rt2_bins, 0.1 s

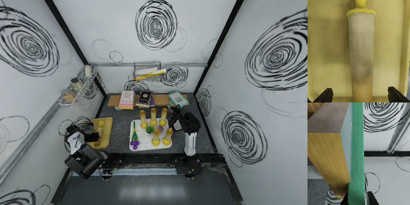R 452 -290 135, 90 -43 1, -2 0 100, 21. L 163 454 84, 30 5 -95, 13 -99 -2, 73. Camera -110 -40 885, 63 -1 -78, -1 -100 0

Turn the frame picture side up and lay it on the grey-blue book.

0 128 128 128 128 128 127 135 130 128 119 127 129 129 46
